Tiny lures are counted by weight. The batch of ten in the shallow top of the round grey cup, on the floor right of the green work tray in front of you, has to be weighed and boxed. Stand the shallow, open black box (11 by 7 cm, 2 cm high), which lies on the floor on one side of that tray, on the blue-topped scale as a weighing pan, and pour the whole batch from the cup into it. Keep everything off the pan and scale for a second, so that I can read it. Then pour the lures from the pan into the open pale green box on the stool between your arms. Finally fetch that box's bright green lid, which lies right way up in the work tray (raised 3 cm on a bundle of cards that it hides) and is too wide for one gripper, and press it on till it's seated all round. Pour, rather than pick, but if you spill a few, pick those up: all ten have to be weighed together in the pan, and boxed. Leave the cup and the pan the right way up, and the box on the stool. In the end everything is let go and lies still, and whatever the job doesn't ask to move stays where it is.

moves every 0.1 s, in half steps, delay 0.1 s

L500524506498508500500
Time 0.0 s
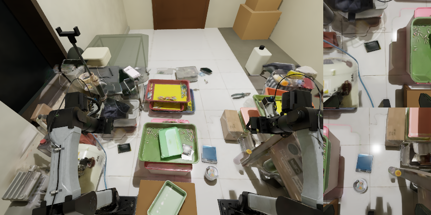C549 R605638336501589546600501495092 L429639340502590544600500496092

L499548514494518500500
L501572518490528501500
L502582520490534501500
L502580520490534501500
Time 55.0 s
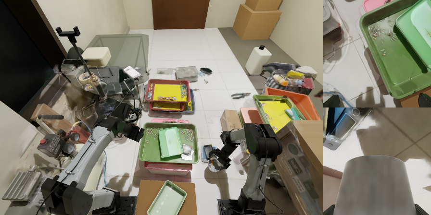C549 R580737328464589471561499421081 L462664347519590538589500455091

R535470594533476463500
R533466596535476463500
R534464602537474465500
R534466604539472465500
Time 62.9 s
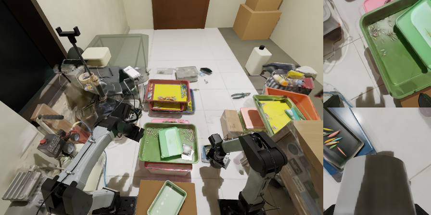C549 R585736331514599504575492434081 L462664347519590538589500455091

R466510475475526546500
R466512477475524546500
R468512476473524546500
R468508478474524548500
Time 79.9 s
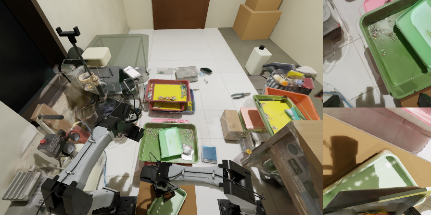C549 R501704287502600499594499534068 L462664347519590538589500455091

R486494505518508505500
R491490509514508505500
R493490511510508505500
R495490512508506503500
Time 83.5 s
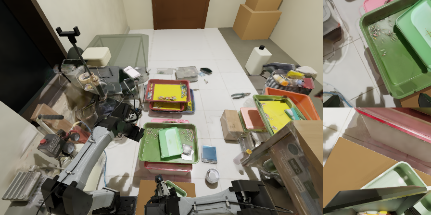C549 R496703282480585549594503534068 L462664347519590538589500455091

R531512510549508508500
R531514510551510508500
R531514510551510506500
R533518510552510504500
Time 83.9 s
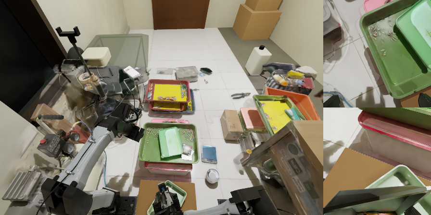C549 R497701279473570565594505534068 L462664347519590538589500455091

R535522511552508504500
R535520509553508506500
R531518514540506503500
R529518512540506503500
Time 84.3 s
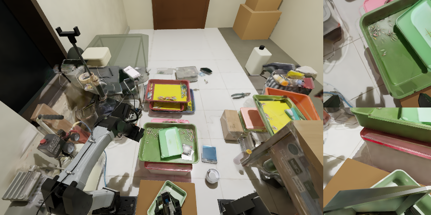C549 R498701277470553579594505533068 L462664347519590538589500455091

R531518510544506503500
R529522510538506499500
R520516504539504505500
R512506501541502511500
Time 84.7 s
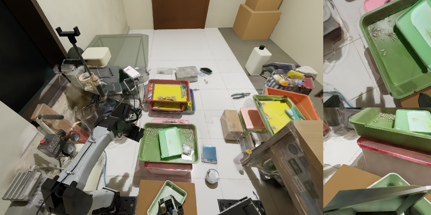C549 R501702277470539587595501532068 L462664347519590538589500455091

R508506499533502512500
R504508502523500510500
R502506506513500509500
R504510506510500501500
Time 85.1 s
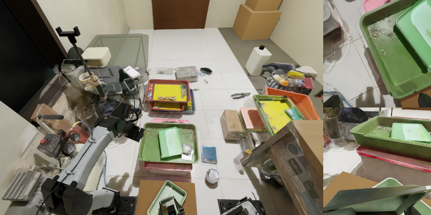C549 R501701276470527591595501531068 L462664347519590538589500455091

R506514506510500497500
R506516506510500495500
R506514506508500495500
R504508504
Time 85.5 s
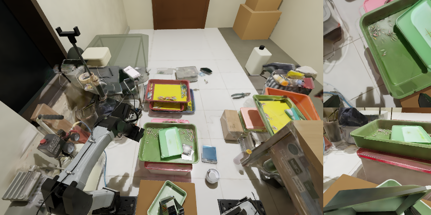C549 R502702277470524592595502531068 L462664347519590538589500455091

R504502502
R504502502
R502504502
R502504500
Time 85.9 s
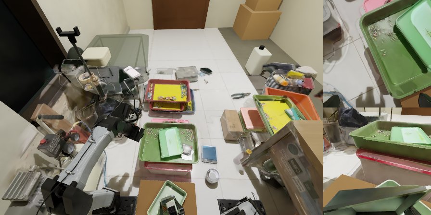C549 R502702277470523593595501531068 L462664347519590538589500455091

hold
hold
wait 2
R502484500490500495500
R502468500481500493500
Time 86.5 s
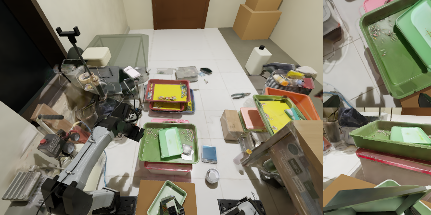C549 R502703277470523593595500531068 L462664347519590538589500455091

R508446503467500488500
R514428505457500485500
R540446523452500482500
R565472537452500478500
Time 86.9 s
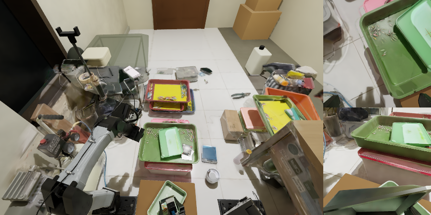C549 R502694277470536588595503531068 L462664347519590538589500455091

R565498533462498477500
R564510529466496481500
R569516531467496483500
R579514540465498485500
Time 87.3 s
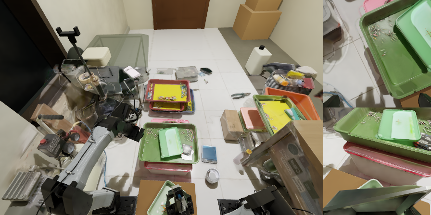C549 R512691283475553581596501529068 L462664347519590538589500455091

R552508524473496490500
R552510522473496490500
R562516525471496488500
R577516536467500488500
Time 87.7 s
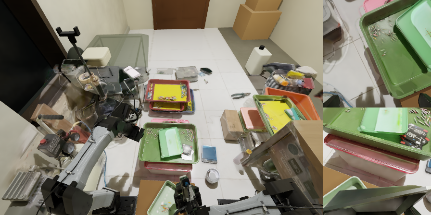C549 R522692289479564574596500527068 L462664347519590538589500455091

R550510520473496494500
R550516518471496492500
R560522523467496490500
R569522531465498491500
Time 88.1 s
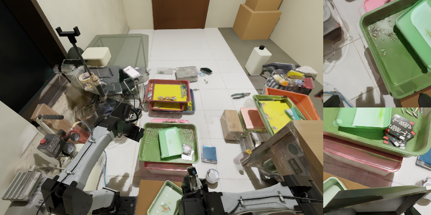C549 R532693296484574566597500523068 L462664347519590538589500455091

R568522529461498491500
R570528527459498489500
R560528517461494491500
R557528514460494495500
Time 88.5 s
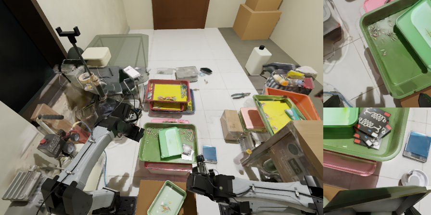C549 R544695304493584554599499515068 L462664347519590538589500455091

R557528516458494495500
R549526512462494499500
R545524513462492501500
R547524516460494503500
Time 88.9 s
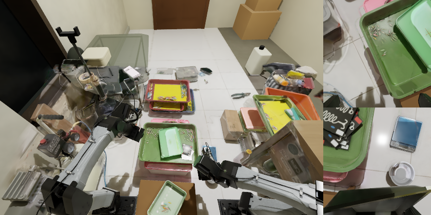C549 R556698310500592539600497508068 L462664347519590538589500455091

R537520515464494503500
R528516524467492509500
R525514538467492513500
R523512538471494512500
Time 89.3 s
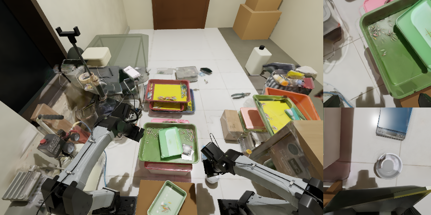C549 R567704314506598520600493502068 L462664347519590538589500455091

R519520543471490514500
R518526549471492514500
R520530555471492514500
R514536557475490514500
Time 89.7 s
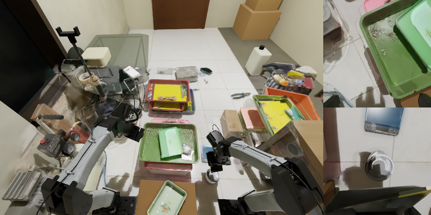C549 R574709322507600501600493499068 L462664347519590538589500455091

R511538561477490516500
R509544564477492516500
R501526544485492515500
R497528544487492513500
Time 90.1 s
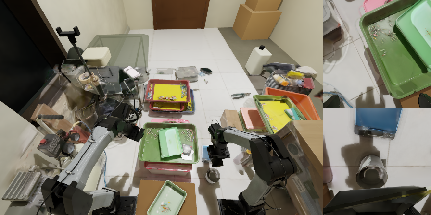C549 R580718331507599486600493501068 L462664347519590538589500455091

R496534550487492513500
R499550564485494513500
R499534540489496513500
R497534542489496513500
